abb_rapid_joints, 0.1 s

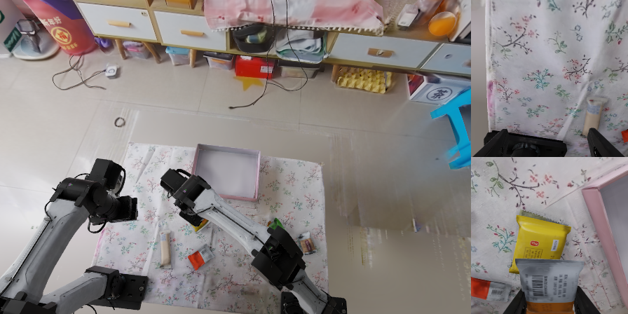R joints 58 130 116 -74 0 -4, 242 71 83, 3 3 -100, 88 -47 1, 45. L joints -3 74 58 -74 0 -17, 198 297 124, -1 0 -100, 23 -97 0, 75. Camera 70 -48 920, 41 3 -91, 10 -99 2
T_ROB_R: MoveAbsJ [57.7,129.8,116.1,-73.8,0.4,-4.3], vmax, fine, tool0;
T_ROB_R: g_MoveTo 44.7;
T_ROB_L: MoveAbsJ [-3.5,74.1,58.1,-74.5,0.2,-16.9], vmax, fine, tool0;
T_ROB_L: g_MoveTo 75.1;

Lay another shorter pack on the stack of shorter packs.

T_ROB_R: MoveAbsJ [58.6,134.8,120.0,-75.7,0.5,4.4], vmax, fine, tool0;
T_ROB_R: g_MoveTo 43.1;
T_ROB_L: g_MoveTo 76.1;
